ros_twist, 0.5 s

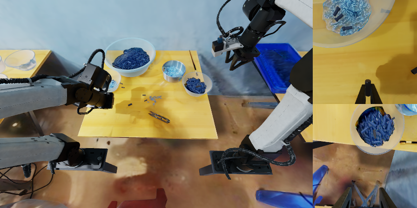R 338 -285 188, -2 13 -99, 99 11 0, 41. L 236 232 44, 41 -2 -91, -6 -100 -1, 8. Camera -79 0 551, 52 2 -85, 2 -100 -1

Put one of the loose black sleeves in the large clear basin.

right_twist: {linear: {x: -0.001, y: 0.000, z: 0.001}, angular: {x: 0.00, y: 0.00, z: 0.00}}
right_gripper: {position: 0.042}
left_twist: {linear: {x: 0.143, y: -0.018, z: 0.109}, angular: {x: 0.01, y: 0.02, z: -0.10}}
left_gripper: {position: 0.000}
